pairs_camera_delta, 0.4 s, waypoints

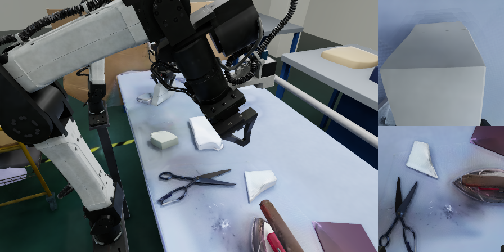R 81 -2 452, 45 62 64, 33 55 -77, 94. L -119 -189 1124, 3 83 55, 81 31 -50, 56. Camera 570, 0 -81 -59

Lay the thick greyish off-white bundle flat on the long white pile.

R: position x=+0 y=+0 z=+0 | L: position x=+1 y=+1 z=+0 rotation rx=-0.2 ry=+0.1 rz=-0.1 grip=-15
